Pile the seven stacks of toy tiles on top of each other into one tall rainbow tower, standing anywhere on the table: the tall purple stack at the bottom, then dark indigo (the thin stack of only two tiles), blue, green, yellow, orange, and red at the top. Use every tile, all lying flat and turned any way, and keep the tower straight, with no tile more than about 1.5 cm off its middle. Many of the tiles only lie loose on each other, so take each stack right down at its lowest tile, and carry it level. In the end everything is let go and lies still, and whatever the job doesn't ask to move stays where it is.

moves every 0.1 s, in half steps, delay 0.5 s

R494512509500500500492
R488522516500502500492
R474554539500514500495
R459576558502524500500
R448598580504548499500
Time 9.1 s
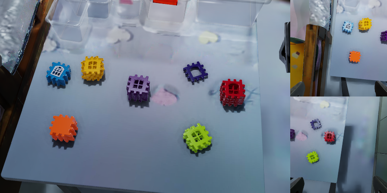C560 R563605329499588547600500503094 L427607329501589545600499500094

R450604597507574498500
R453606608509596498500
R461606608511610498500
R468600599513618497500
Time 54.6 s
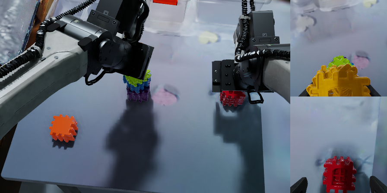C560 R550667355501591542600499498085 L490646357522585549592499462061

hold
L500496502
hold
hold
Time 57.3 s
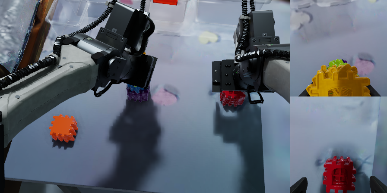C560 R550667355501591542600499498085 L492656358520584550593500463061

L500500500500500500523
hold
hold
hold
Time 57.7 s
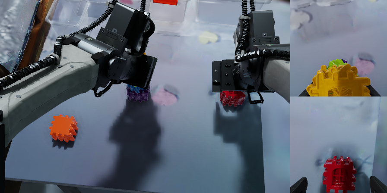C560 R550667355501591542600499498085 L492656358520584550593500463062

L499488496
L496474491
L485448470
L475420449
L452422416498496500500
L434438391498492501500
L405496374488486505500
L385544371482482508500
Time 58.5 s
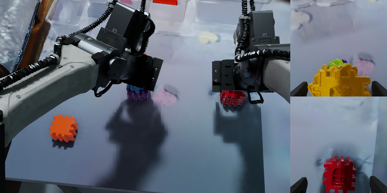C560 R550667355501591542600499498085 L491656358520584550593500463086

L364564401477476509500
L346562432478472507500
L352550466483476504500
L372548475485486501500
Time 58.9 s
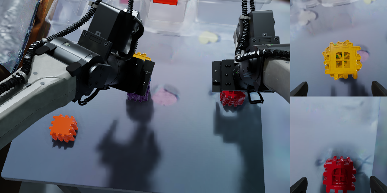C560 R550667355501591542600499498085 L486646348521583552593499464086

L414548479490500500500
L444546486495506497500
L476532496501512496500
L493520502505512495500
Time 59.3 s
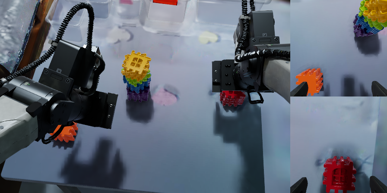C560 R550667355501591542600499498085 L461657334507589545598501482086

L503510505505512495500
L504504501503510497500
L502500500501506496500
L502500499499506496500
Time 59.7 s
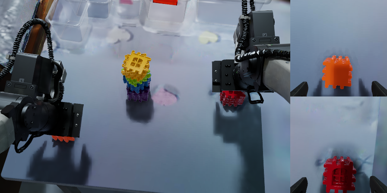C560 R550667355501591542600499498085 L448666330503592539599501488086

L503502497499506496500
L501500496499506496500
L501500496
L501500496
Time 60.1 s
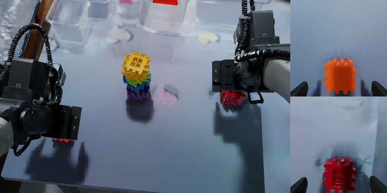C560 R550667355501591542600499498085 L447668331505591541599501485086

L503500497
hold
hold
hold
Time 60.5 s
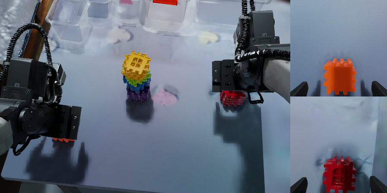C560 R550667355501591542600499498085 L447668331506591541599500484086

hold
L499508498
L499516498
L498530501
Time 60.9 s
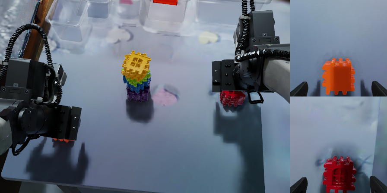C560 R550667355501591542600499498085 L448668331508591541598499482086

L498536508
L497544512502502500500
L499546512
L501540515
L502534517506502499500
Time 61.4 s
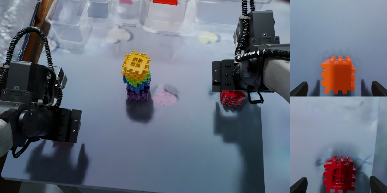C560 R550667355501591542600499498085 L448670330508592539598499482086

L502526517506502499500
L502520517506500499500
L501512515
L501508513
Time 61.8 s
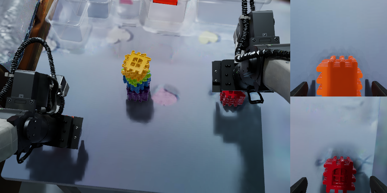C560 R550667355501591542600499498085 L447677329508592538598499482086

L502506509
L501506506
L501506504
L499506504
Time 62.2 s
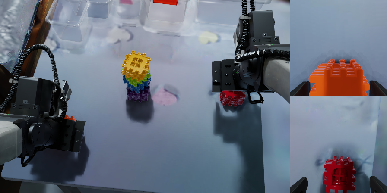C560 R550667355501591542600499498085 L447681330508592539598499481086

L500506502
L500504502
hold
hold
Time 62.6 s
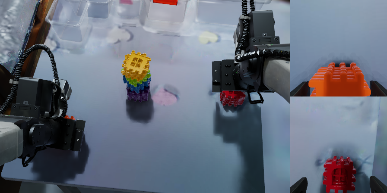C560 R550667355501591542600499498085 L447682331508591540598500481086

hold
hold
L500500500500500500460
L500500500500500500460
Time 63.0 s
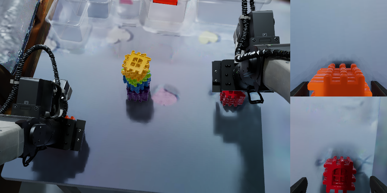C560 R550667355501591542600499498085 L447682331508591540598499481086

L500502498500500500460
L500500498500500500460
L500500498500500500460
L500500498500500500460
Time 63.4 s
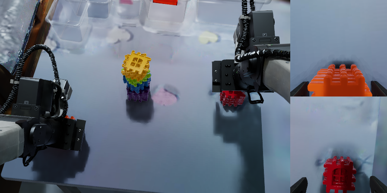C560 R550667355501591542600499498085 L447682331508591541598500481076

hold
L500488498
L500476500
L504440501
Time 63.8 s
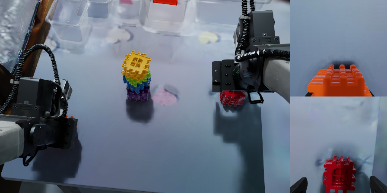C560 R550667355501591542600499498085 L447682331508591541598500481049

L509404504
L530368522502504500490
L547352534502506500490
L569364531498510500490
L575378522493508502490
L577394523491508504490
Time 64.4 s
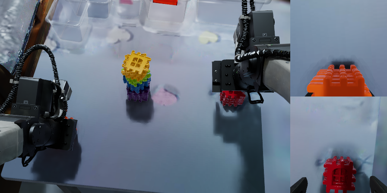C560 R550667355501591542600499498085 L447680330508592539598499481049

L580404526488508505490
L583412532490508506490
L586414535492508506490
L586430537492506506490
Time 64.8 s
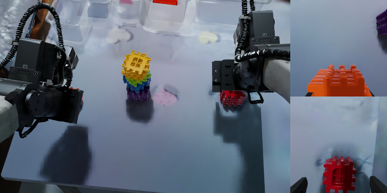C560 R550667355501591542600499498085 L456658339513589544597499475049

L582446534494504507490
L568472527494500507490
L555490520494496507490
L534498512497494505490
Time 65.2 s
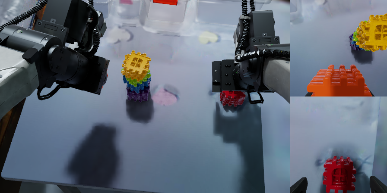C560 R550667355501591542600499498085 L474641348517590541594498465049

L522498510499494504490
L509490504501494504490
L505482505503496503490
L505480503503496503490
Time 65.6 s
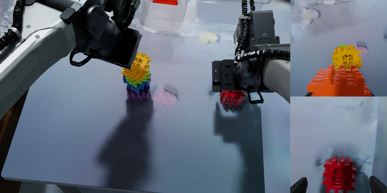C560 R550667355501591542600499498085 L486636354518590538592498461049

L503480503
L504480501
L504482501
L504486501
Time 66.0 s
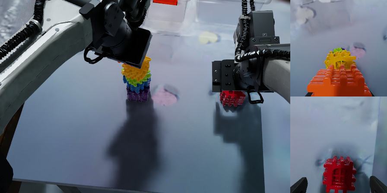C560 R550667355501591542600499498085 L490639355517592536592498462049

L500494500
hold
hold
hold
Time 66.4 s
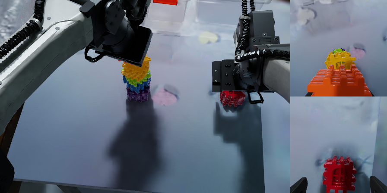C560 R550667355501591542600499498085 L490638356517591537593498462049

hold
hold
R500508498500502500500 L503506505
R501518496500504500500 L504514507
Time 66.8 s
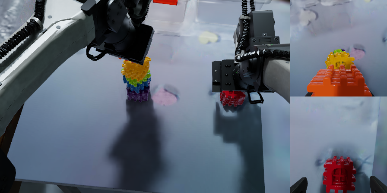C560 R550667355501591542600499498085 L490636356515591538593500463049

R501534496500506500500 L505528512
R501550494500508500500 L507538514
R502564490498510501500 L506544516
R502566490498510500500 L505550514
R503556497500510498500 L505544512
R502550499502508499500 L503536511
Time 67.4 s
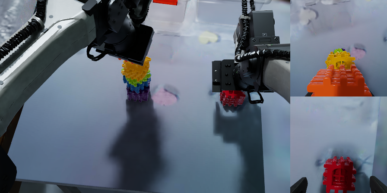C560 R550667356501591542600500498085 L490637356515592537593500463049

R502540499502506499500 L503526511
R503534497502506499500 L502520509
R503526495 L502518507
R503522495 L501518504
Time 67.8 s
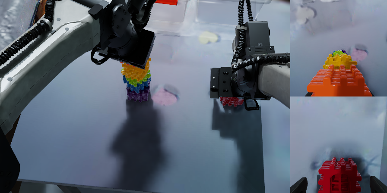C560 R550676355502592540600501494085 L491643357514592536593500463049

R502520492 L499516504
R502518490 L499516504
R503518488 L499516504
R503518486 L500514502
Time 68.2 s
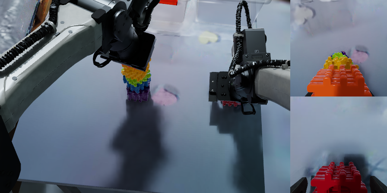C560 R550679355502591541600501493085 L491644357515592537593500463049

R503518486 L500508502
R503516488 L501502502
R501508494
hold
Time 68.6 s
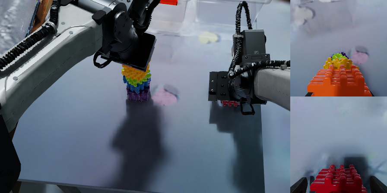C560 R550680356502591542600501492085 L491645358515592537593500463049

hold
hold
hold
hold
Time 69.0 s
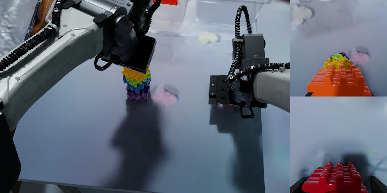C560 R551682354504591541600500491085 L491646358515591538593500463049

R498500500500498500460 L500498498500500500538
R498500500500498500460 L500498498500500500538
R498498500500498500460 L500498500500500500531
R498500500500498500460
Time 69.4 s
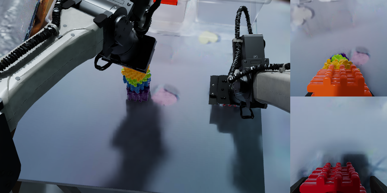C560 R551682355504591541600500490085 L491646358515591538593500463049

R498500500500498500460
R498500500500498500460
hold
R498486500 L498486493
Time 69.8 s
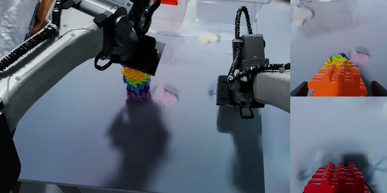C560 R551682355504591541600500490049 L491646358515591538593500463085

R498474500 L495472488
R494436499 L482458465
R492400500 L467444442
R474358506502492500490 L439464405502494499500
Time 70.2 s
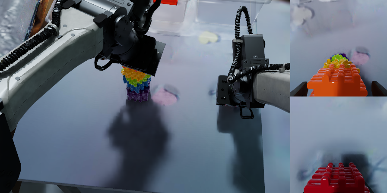C560 R551682355504591541600500490049 L491646358515591538593500463085

R459330517506486501490 L415496374500488500500
R436336507504478501490 L385538381498478500500
R424352492498472500490 L374554418502468499500
R410372480494466499490 L367552470509464498500
R402378478494462499490 L370544501511466497500
R394384480494460499490 L394530522513476497500
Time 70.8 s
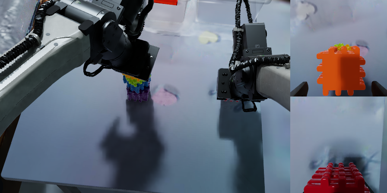C560 R549671355503591541600500492049 L486643349515591538593500464085

R391392484494460499490 L417526521513488497500
R384410484492460498490 L453516517513500497500
R383428484490462498490 L476510513511506497500
R387448481488470497490 L495496511511508497500
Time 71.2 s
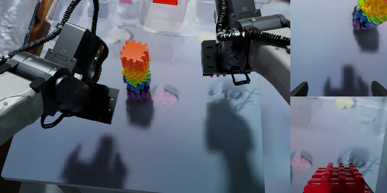C560 R535650358497590543600500507049 L465654333508593535598500478085

R391458482490476500490 L500490508509506496500
R414476483492484500490 L501490502507506498500
R429490487492492500490 L500492500505504497500
R457498490494500501490 L500492498505504497500
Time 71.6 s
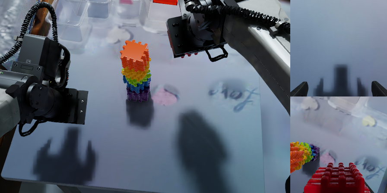C560 R516633359489589544596498527049 L451661335503593537599501490085

R470498495 L499492498
R488492497 L499492498
R498486501 L500494500
R501482502
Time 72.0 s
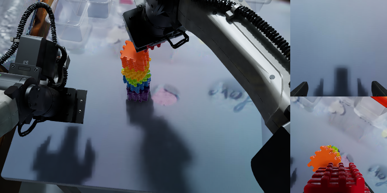C560 R496629358483590539591498542049 L451661336504592539599501488085

R501482502
R501484502
R502492500
hold
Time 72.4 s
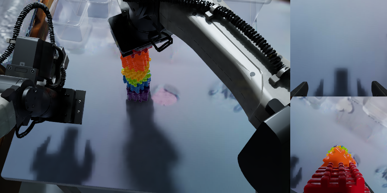C560 R492630357483591537590500543049 L451660336506591540599500487085

hold
hold
hold
hold
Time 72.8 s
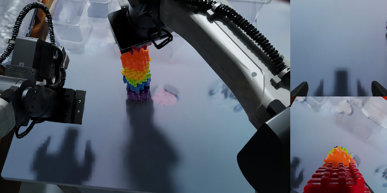C560 R492628357482591538591500541049 L451660336506591541599499486085

hold
R496504507
R495512511
R492522515
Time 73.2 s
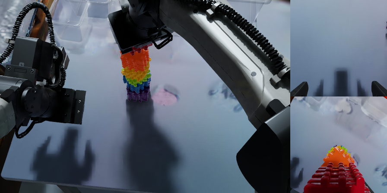C560 R492628357483591538591500541049 L451660336506591541599499486085

R491528518
R491530518
R491536518
R494538515
R495536511
R498528510
R498522508
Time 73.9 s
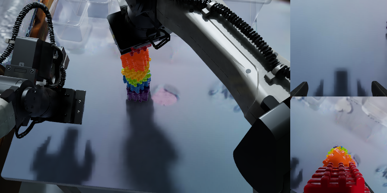C560 R492630358484591537591500541049 L451660336506591541599499486085

R498518508
R499516506
R501516506
R501516504
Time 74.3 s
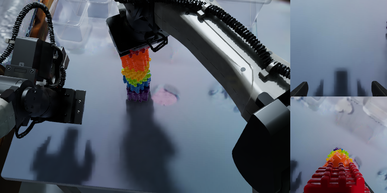C560 R491634359484591537591500541049 L451660336506591541599499486085

R501512504
R501504504
R501500504
hold
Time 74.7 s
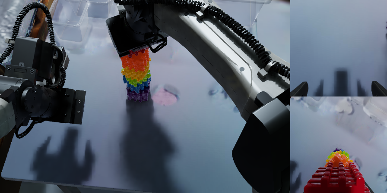C560 R491634359483591538591500541049 L451660336506591541599499486085

hold
hold
R500496498
R500496498
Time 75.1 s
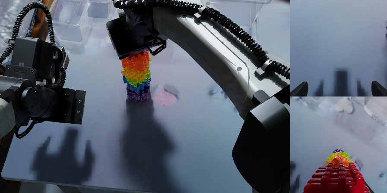C560 R490636360483591538591500541049 L451660336506591541599499486085

R500496498
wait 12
R499498498500500500538
R499496498500500500538
R500498498500500500531
hold
hold
